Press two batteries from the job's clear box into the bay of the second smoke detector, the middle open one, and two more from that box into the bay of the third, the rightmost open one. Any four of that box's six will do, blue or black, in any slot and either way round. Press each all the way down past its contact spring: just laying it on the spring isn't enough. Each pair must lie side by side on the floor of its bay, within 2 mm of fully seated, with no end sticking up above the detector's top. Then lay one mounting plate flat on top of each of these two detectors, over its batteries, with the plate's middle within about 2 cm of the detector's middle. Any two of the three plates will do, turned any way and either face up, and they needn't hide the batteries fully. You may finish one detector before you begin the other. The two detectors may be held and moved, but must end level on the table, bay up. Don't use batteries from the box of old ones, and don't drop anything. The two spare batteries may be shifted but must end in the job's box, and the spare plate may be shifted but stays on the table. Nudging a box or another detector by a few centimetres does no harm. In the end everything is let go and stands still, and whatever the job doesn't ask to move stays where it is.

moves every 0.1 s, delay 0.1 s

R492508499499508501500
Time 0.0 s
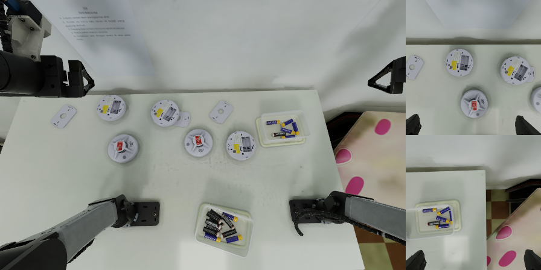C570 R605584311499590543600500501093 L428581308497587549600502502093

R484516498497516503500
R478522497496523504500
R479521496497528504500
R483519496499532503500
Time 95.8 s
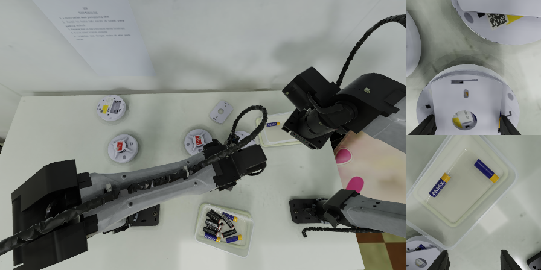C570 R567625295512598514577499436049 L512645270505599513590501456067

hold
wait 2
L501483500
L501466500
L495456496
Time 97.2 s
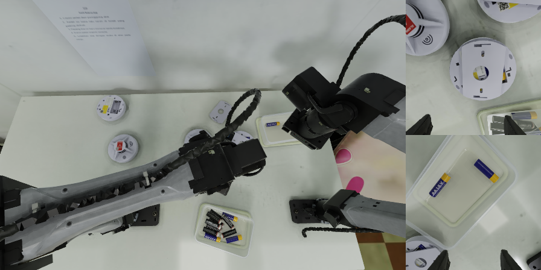C570 R567625295512598514577499436049 L505630267504599510590501456071

L500489500
L500489500
L500491500
L500494501
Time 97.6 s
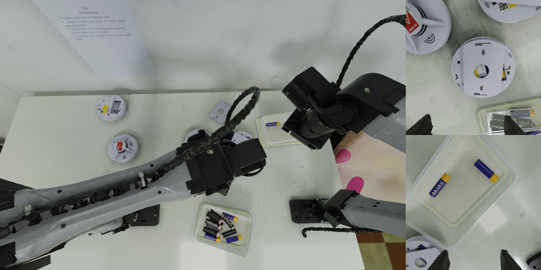C570 R567625295512598514577499436049 L505628267505599511590500457071

hold
hold
hold
hold
hold
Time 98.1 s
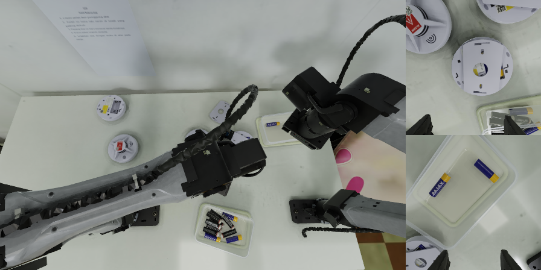C570 R567625295512598514577499436049 L505627267506599511590499457071

hold
hold
hold
hold
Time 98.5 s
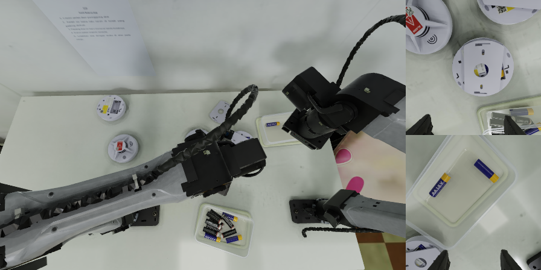C570 R567625295512598514577499436049 L505627267506599512590500457071

hold
hold
hold
hold
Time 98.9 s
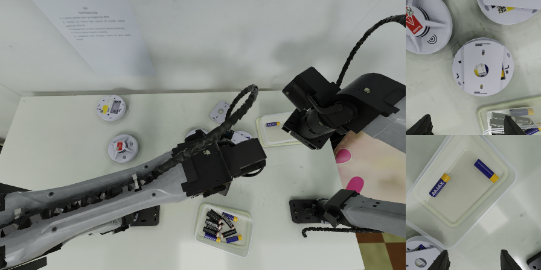C570 R567625295512598514577499436049 L505627267506599512590500457071

hold
hold
hold
hold
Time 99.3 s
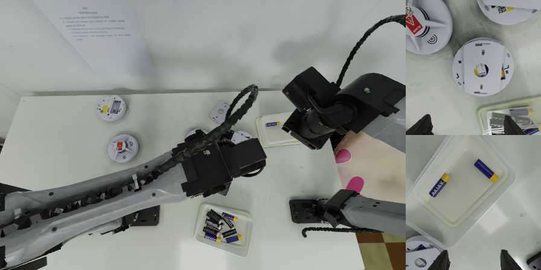C570 R567625295512598514577499436049 L505627267506599512590500457071

done
